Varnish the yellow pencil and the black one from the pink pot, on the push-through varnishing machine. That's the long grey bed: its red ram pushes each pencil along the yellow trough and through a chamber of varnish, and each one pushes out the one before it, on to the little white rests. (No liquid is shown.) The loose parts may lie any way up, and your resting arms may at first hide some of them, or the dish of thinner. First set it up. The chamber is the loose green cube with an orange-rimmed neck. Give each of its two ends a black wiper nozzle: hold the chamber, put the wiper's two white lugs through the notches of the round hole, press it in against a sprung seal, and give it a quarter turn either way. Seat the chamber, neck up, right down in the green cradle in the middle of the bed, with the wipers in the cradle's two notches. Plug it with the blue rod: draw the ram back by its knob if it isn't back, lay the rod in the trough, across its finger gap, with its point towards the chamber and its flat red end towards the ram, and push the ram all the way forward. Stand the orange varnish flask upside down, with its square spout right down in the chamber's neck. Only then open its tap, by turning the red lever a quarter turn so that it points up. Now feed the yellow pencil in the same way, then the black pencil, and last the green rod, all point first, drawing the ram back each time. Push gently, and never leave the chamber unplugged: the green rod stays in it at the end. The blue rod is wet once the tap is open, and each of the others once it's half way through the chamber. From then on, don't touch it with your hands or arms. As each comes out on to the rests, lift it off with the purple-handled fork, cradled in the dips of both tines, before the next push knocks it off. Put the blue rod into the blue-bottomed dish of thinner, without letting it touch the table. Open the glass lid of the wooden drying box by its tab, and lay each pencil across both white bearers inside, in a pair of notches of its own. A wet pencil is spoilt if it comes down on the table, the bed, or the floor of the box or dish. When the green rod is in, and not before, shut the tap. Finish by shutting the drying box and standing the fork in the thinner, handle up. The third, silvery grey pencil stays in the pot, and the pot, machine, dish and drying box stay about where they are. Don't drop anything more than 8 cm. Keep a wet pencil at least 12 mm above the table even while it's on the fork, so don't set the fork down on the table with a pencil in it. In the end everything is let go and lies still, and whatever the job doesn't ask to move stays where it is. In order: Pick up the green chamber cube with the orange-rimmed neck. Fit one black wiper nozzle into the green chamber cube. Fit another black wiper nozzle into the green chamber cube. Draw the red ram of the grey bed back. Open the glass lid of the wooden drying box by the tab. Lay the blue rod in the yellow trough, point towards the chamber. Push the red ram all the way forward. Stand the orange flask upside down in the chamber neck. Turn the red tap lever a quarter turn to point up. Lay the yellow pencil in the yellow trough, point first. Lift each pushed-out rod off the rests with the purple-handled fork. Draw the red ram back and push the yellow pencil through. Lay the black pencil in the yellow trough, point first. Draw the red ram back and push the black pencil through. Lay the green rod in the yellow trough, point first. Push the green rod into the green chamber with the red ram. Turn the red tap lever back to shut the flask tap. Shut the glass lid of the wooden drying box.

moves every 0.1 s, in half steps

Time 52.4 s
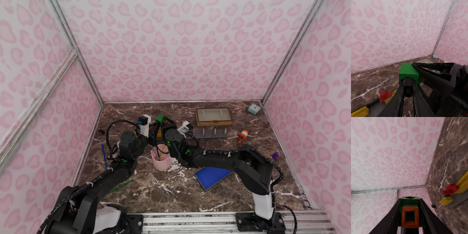C550 R484662379471510595497599489038 L477660373550510586586488451017

R480502489500490500490 L506510497501504510490
R480502489500490500490 L504510499499504504490
R482502490500490500490 L504510499
R482502490500490500490 L504510499
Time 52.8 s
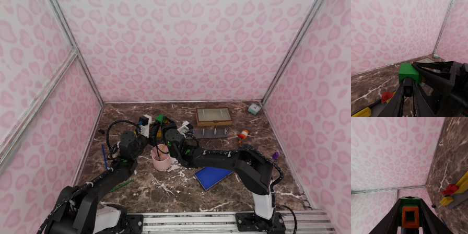C550 R484662379471510595497599489038 L477660373550510586586492450017

R482502490500490500490 L504510499
R482502490500490500490 L504510499
R480500489500490500490 L504510499
R482502490500490500490 L504510499
R484500490500492500490 L503508497
R487500493500494500490 L501506499
R492500494500496500490 L501506499499502501490
R497500497500498500490 L501504499
R499500499 L501502499
L501502499499500499490
R499500499
R499502499500500500490
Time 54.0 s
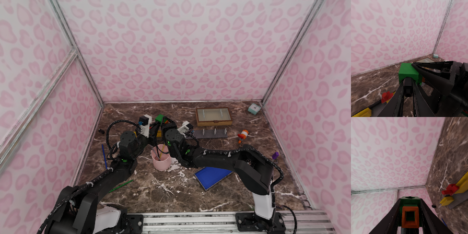C550 R484662379471510595497599489038 L477660373550510586586493450017

L497504500497500500515
L497504500497500500515
L499504499497500500512
R504502504 L500510497
